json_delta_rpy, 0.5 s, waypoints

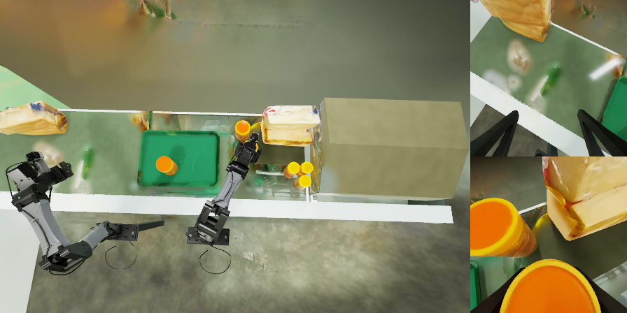R 450 -420 100, 66 -26 -71, -37 -93 -1, 71. L 265 408 240, 49 28 -83, 50 -87 0, 92. Camera 138 -340 1262, 22 0 -98, 5 -100 1

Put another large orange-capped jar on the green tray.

{"right": {"position": {"x": -3.2, "y": 23.3, "z": 92.9}, "rotation": {"roll": 0.8, "pitch": 1.9, "yaw": 3.7}, "grip": 0.48}, "left": {"position": {"x": 0.2, "y": 0.0, "z": 0.1}, "rotation": {"roll": -0.1, "pitch": 0.1, "yaw": 0.0}}}
